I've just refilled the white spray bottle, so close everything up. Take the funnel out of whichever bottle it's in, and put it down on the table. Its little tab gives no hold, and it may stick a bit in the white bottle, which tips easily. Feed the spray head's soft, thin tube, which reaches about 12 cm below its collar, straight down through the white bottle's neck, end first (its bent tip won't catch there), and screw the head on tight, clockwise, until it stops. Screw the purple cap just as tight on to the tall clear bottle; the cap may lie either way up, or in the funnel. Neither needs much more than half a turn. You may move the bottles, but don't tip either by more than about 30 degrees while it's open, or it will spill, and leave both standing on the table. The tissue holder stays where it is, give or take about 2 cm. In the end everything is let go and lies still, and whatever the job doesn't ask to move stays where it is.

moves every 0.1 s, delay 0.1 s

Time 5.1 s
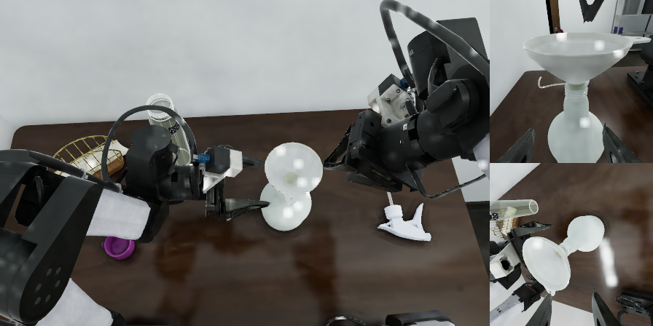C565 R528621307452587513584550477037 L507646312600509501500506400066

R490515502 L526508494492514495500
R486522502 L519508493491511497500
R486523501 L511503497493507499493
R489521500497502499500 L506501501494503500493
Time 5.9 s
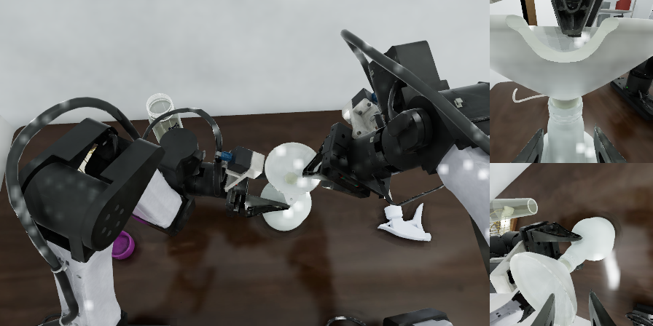C565 R522630307450586512583551477025 L514649309599503485485499401043

R503502501500501497486 L503498505500499500486
R503502501500500497489 L502498505500499500486
R502500501500500498491 L502498505500499499486
R502498501500500498494 L502498505500499499486
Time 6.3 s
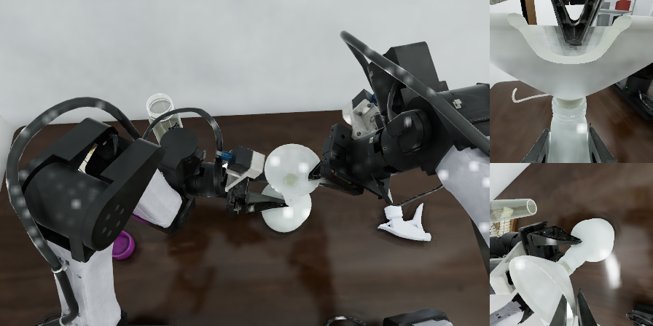C565 R522630307451586512583551476006 L515649309599503485485499401036

R502493501500500498495 L502498505499499500493
R502488501501500498495 L502498505499499500493
R501481503501500498495 L502498505500499500493
R501475505502500498514 L502498506
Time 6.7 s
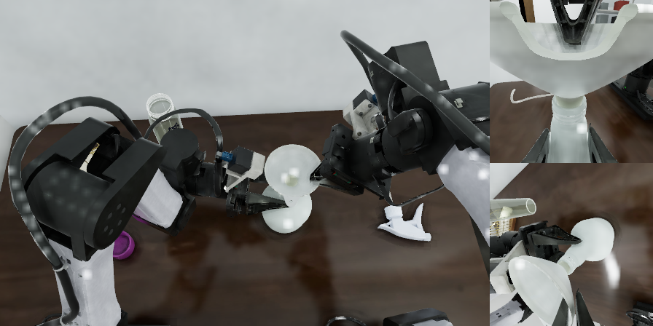C565 R522628307451586511583550476006 L515649308599503484484499401036

R502469507503500498495 L502498507
R502467508503500497494 L502498507
R510478522508499492500 L502498507
R519493533512498485500 L502498507
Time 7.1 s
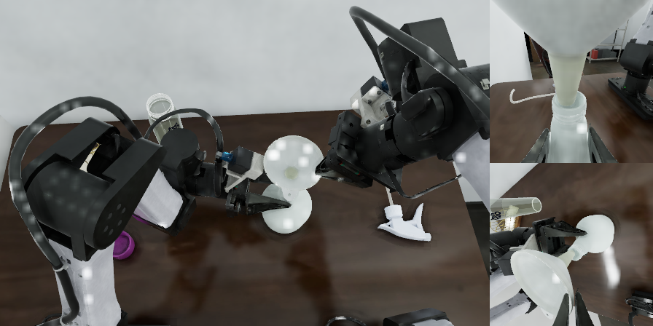C565 R523620307452587513584549476005 L515649308599503483483499401036

R532514543514497475500 L502498507
R540524551516497469496 L502498506
R542536551512498464514 L501498505
R541547546506501460496 L501498505
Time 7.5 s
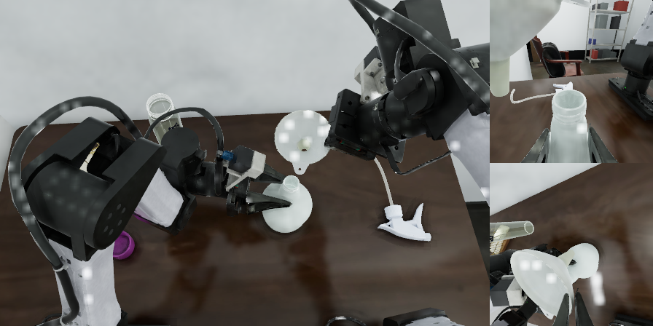C565 R529624322471591528593534486007 L515649309599503483484499401036

R538558540501503457494 L501498504
R534561537500504455500 L501498504
R532556533502505454500 L501498504
R500500500500500500500 L500500500500500500490
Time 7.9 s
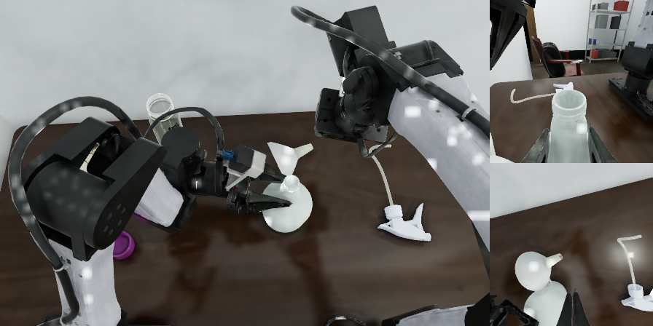C565 R535643336507595532599497485000 L515649309599503484484499401036

R500500500500500500500
R497491504503500503500
R499500509503500498500
R502503505500500497500
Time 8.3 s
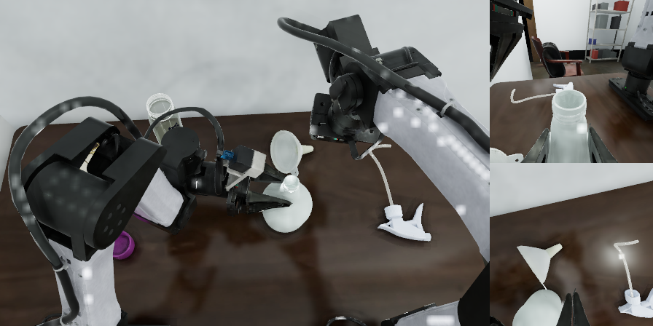C565 R534642335505595532599500485000 L515649309599503484484499401036

R502503504500500497500
R502503504500500497500
R502503504500500497500
R501506504499504499538
R500509505498507501538
R497517508496516505521
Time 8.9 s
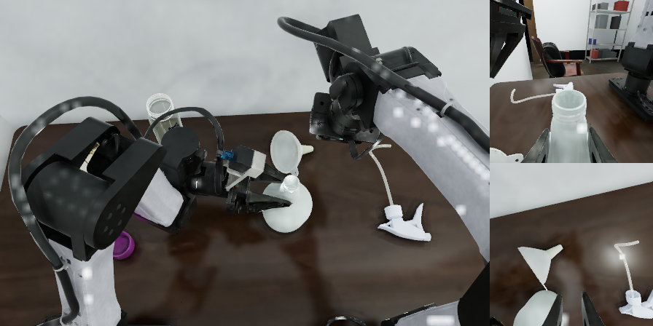C565 R534643335505595532599501483037 L515649309599503484484499401036

R494523510494524510500
R492526512493531513500
R490524514493535515500
R490522516494538515500
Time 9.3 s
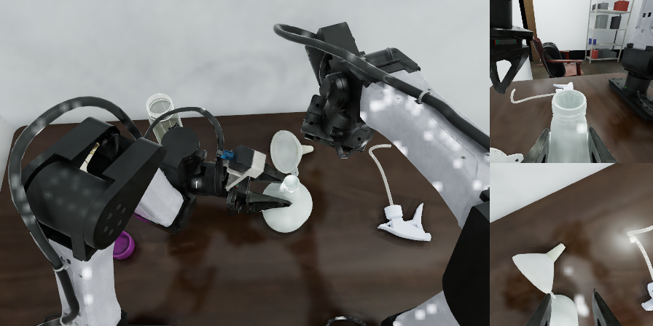C565 R531652335502598521591507460038 L515649309599503484484499401036

R490521518494539514500
R491521518493540514500
R491521518492540513500
R492524517493536511500
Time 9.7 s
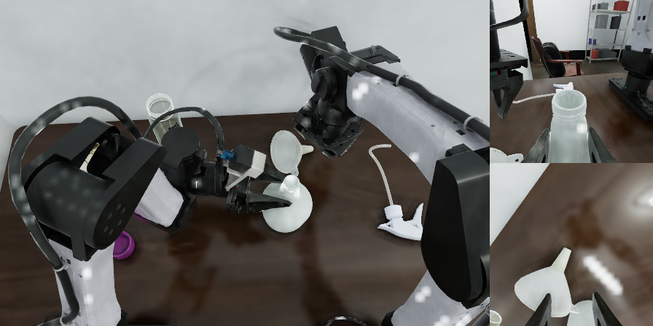C565 R528660338495599512568512428038 L515649309599503484484499401036

R492526517494532509500
R494530514496523506500
R497532513498515503500
R500528509498508501500
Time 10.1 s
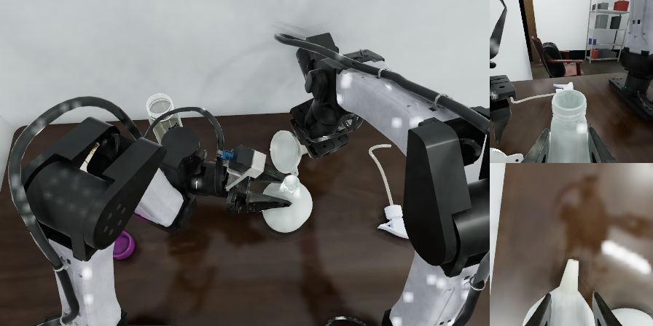C565 R525668342489599511547515413038 L515649309599503484484499401036

R503527501496504499500
R504521498496503498500
R505516498497502498500
R505512498497502498500
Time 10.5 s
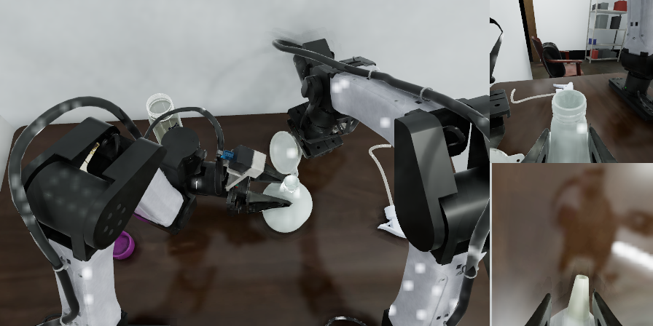C565 R524673343489599511545514412038 L515649309599503484484499401036

R505511498497501498500
R505511498497501498494
R505511498497501498494
R505511498497501498488
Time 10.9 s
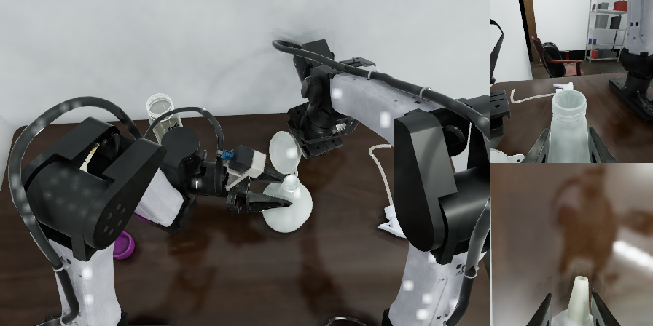C565 R524673343489599511545515412033 L515649309599503484484499401036

R505511498497501498488
R505511498497501498488
R505509499498501498488
R504504500499501498489
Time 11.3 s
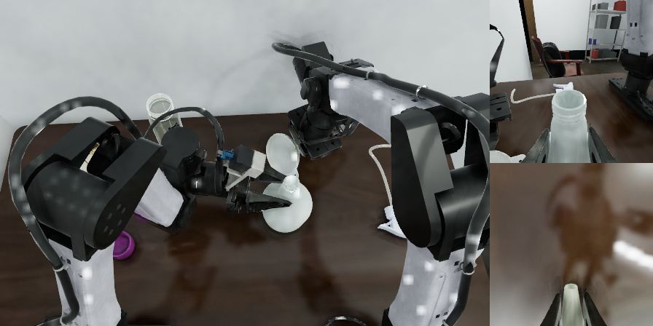C565 R525674342489599509544513411019 L515649309599503484484499401036

R503504499499501498490
R503504500499500498494
R503504500499500498494
R503504500499500498494
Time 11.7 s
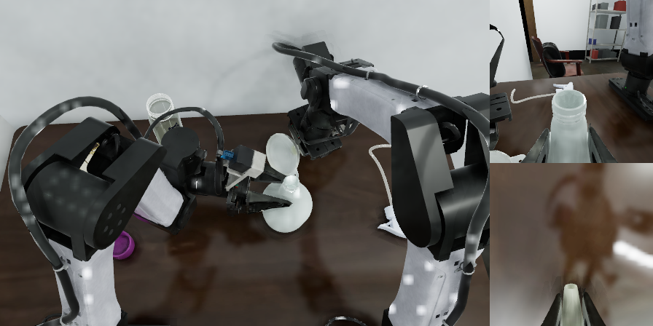C565 R525674342489599509544513411018 L515649309599503484484499401036

R503504500499500498504
R503502500
R503499500
R507491500
R511483501
R525483501
R535483505504500500500
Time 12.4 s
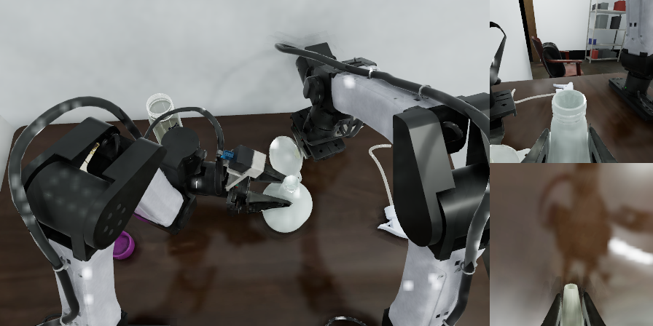C565 R528674340491599504543508410018 L515649309599503484484499401036

R540483505506498500500
R539483500505497500500
R525484499505495500500
R514484500505495500500
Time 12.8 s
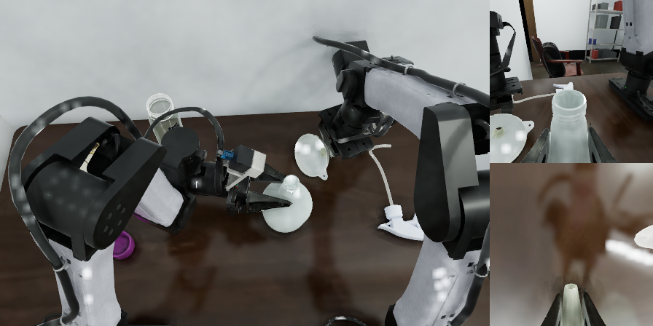C565 R542674341491600505540508409018 L515649309599503484484499401036

R504484500505495501500
R500484502505496501500
R499484503505497501500
R499484503505497501500
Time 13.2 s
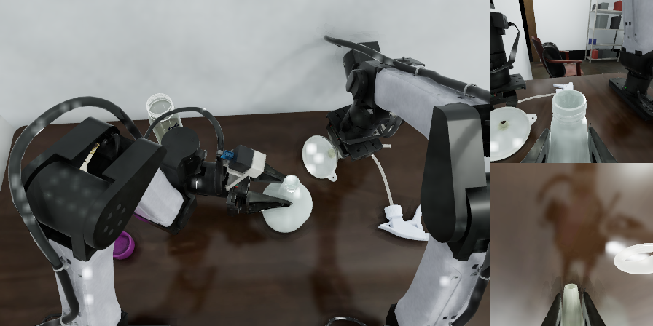C565 R543674340492600504542508410018 L515649309599503484484499401036

R499484503505497501500
R499484503505498501500
R499484503505498501500
R499484503505498501500
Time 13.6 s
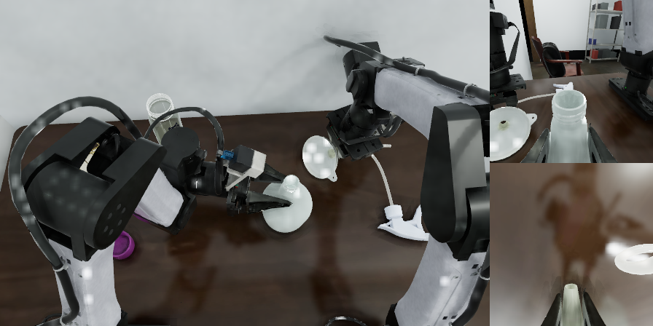C565 R543674340492600504542508410018 L515649309599503484484499401036

R499484503505498501500
R499484503505498501500
R499484503505498501500
R499487503504498501500
R499493501
hold
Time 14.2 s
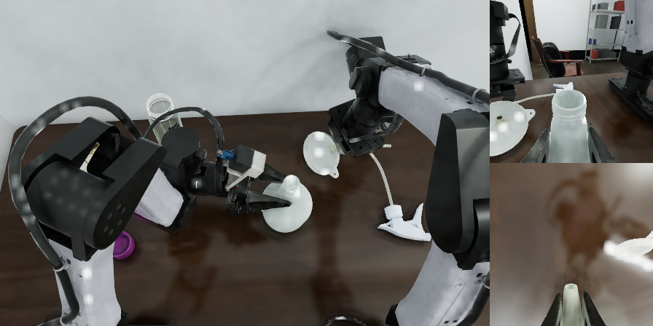C565 R543670341491599509544512411018 L515649309599503484484499401036

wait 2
R499502499
R499504499
R500508500
R500512501
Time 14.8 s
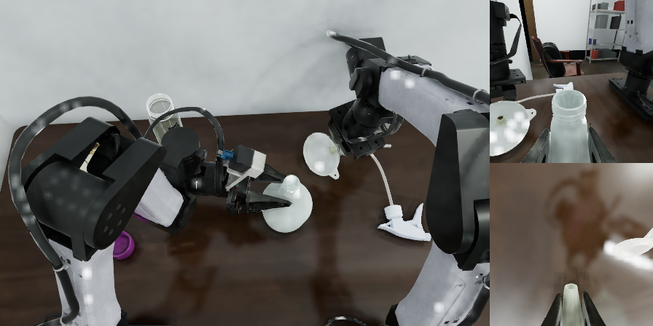C565 R543671341491599508544512411018 L515649309599503484484499401036

R500512501
R500511499
R500509499498500500518
R500509499498501500518
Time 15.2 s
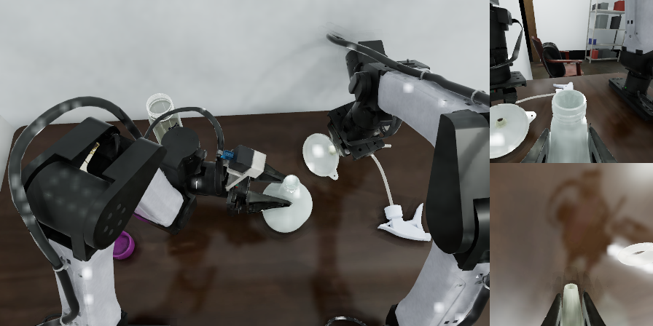C565 R543672341491599510544513411025 L515649309599503484484499401036

R500508499498500500511
R500508499
R500508499
R500508499
R500508499 L500500500500500500530
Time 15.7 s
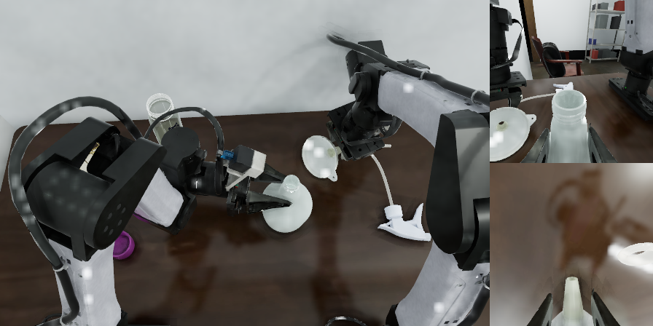C565 R543672341491599510544513411035 L515649309599503484484499401036

R500508499 L500500500500500500530
R500507500 L500500500500500500518
R500505500
R500502501
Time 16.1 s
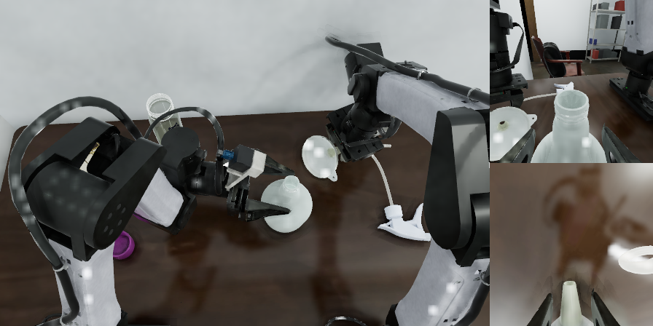C565 R543674341491599508544511411035 L515649309599503484484499401065

hold
R500497500
R501494500
R502481498 L496497503500497501500
R504468496 L492494505500495502500
R511451497507496498500 L479486507503489504500
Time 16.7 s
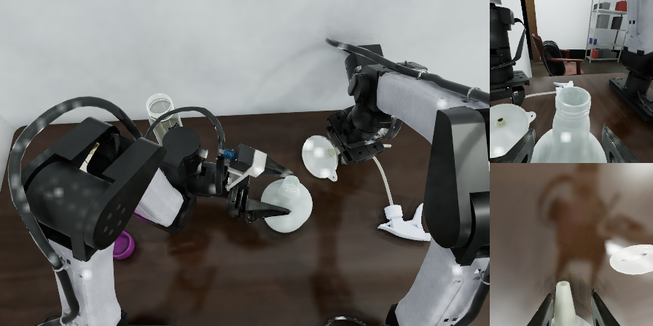C565 R544674337491600502544505410035 L515650309599505485485493401065

R518435502515492497500 L467480508506483506500
R529430495521486494500 L462482505510482507500
R536434484521481490500 L464487501512483508500
R532447469517478485500 L475495499512489506500
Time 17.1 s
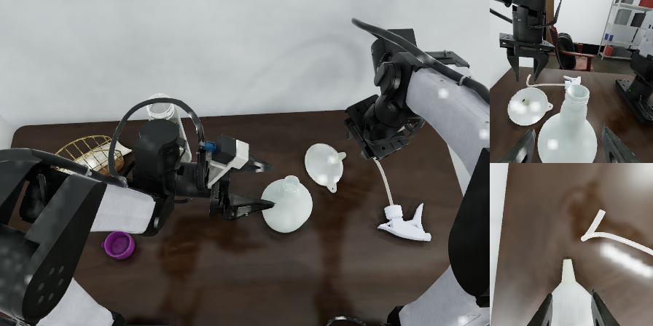C565 R551654335492598518552519417035 L504645310599515502504489401065

R524458464514477482500 L485499500511493503500
R508470462510477481531 L492503500508497502500
R497477462508479481531 L494505498503498501500
R479486463506481481514 L497495501505499502500
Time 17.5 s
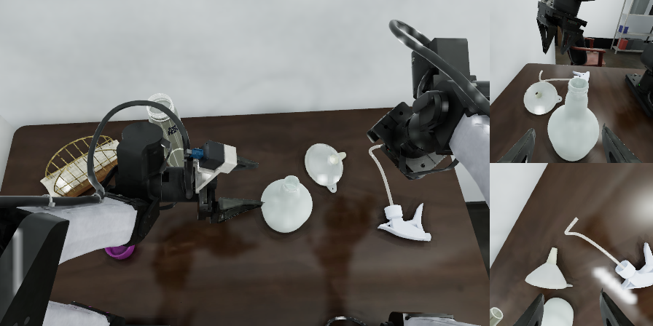C565 R555643323501595531572521434065 L501644311598517508509496400065

R466492463506482482500 L499488504507499503500
R460497460508484483500 L501465508514499506493
R461499457510487483500 L504443513522500508493
R465498454516487486500 L505430510529502510486
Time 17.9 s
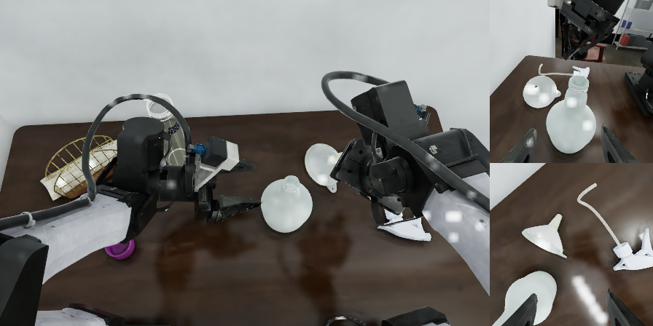C565 R539643308506593537590511459065 L501639311596526509511494401059

R469496454522487489500 L506430504532503511489
R476496462526488493500 L511445505531505514495
R479496474529490497500 L516457509529507517500
R477500489530492499500 L529477521527509521500
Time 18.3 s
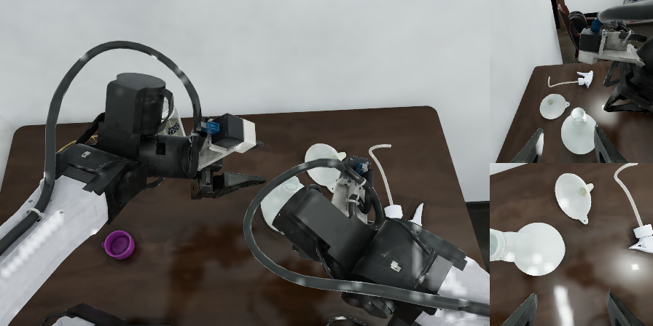C565 R527645292501585553598508485065 L503621310592537511506513401049

R471501499532493501500 L539493531526511525500
R466509505533494499500 L548513535525513528500
R463517508534494496500 L552522535526514529500
R469525507537494492500 L553528529526516528500
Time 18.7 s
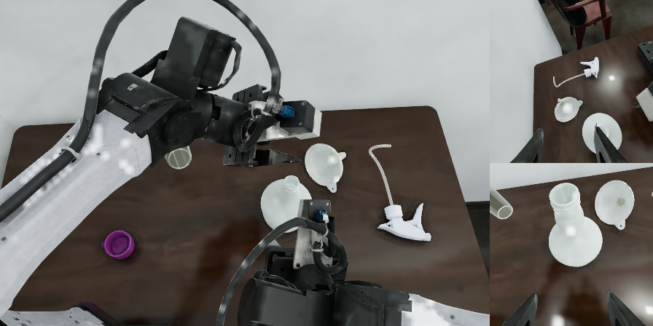C565 R510652288488564576599512506065 L520620318578562506482532407049

R477528504540494490500 L551531524526518527500
R491520500538495491500 L547534516525519527500
R502512498536495491500 L545536510525521526500
R506498499528497494500 L542537503524522525500
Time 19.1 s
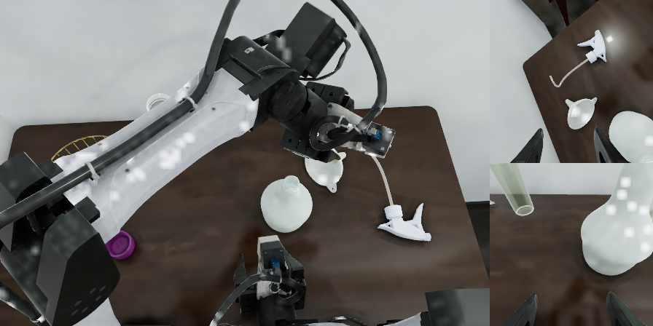C565 R502666287482538591598503518065 L538631321557582506452539421049

R508491500520499494500 L539539499524523524500
R504486501513500498500 L534539493524524523500
R501487501509500501500 L531539490523525523500
R501490500507500500500 L527538486523526522500
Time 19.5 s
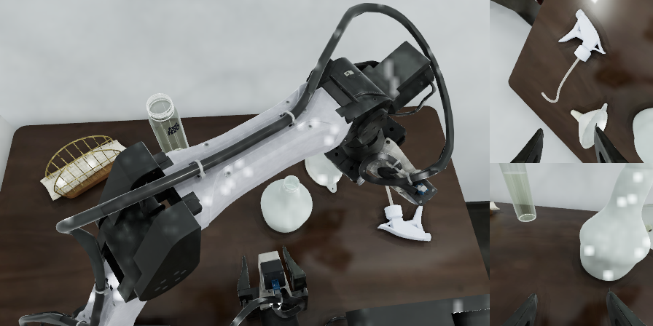C565 R504666287482527595598496519065 L551644316536593512425536445049

R501491500506500500500 L526537484523526521500
R500492500505500500500 L522536482522526522500
R500492499505500500500 L521534481521527522500
R500493499505500500500 L516528485518523518500
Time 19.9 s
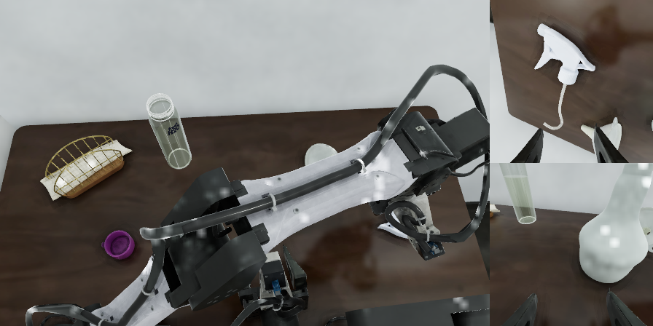C565 R504666287482526595598495519065 L560656307519596523406524476049

R500493499505500501500 L512523490516519514500
R499492499505500501500 L506513498511511509500
R499492499504500502500 L502507504507506506500
R499492499504500502500 L501504505504503503500
